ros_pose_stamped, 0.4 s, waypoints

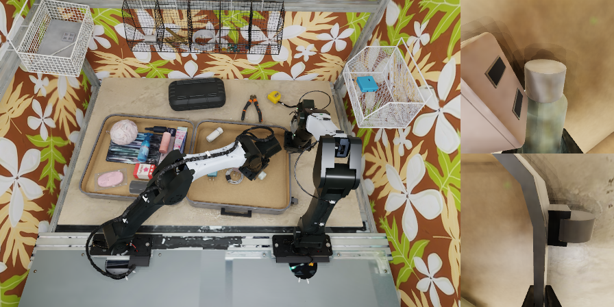R 354 -294 52, 7 15 -99, -8 -98 -15, 9. L 277 -161 33, 21 -20 -96, 68 -67 29, 31. Camera -150 -43 958, 47 -2 -88, 0 -100 2
right_pose: {position: {x: 0.3541, y: -0.2944, z: 0.0522}, orientation: {x: -0.996, y: 0.044, z: -0.031, w: 0.075}}
right_gripper: {position: 0.0091}
left_pose: {position: {x: 0.2774, y: -0.1615, z: 0.0330}, orientation: {x: 0.913, y: 0.382, z: 0.058, w: 0.133}}
left_gripper: {position: 0.0307}

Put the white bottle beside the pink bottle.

right_gripper: {position: 0.0046}
left_pose: {position: {x: 0.2852, y: -0.1700, z: 0.0519}, orientation: {x: 0.913, y: 0.382, z: 0.058, w: 0.135}}
left_gripper: {position: 0.0000}
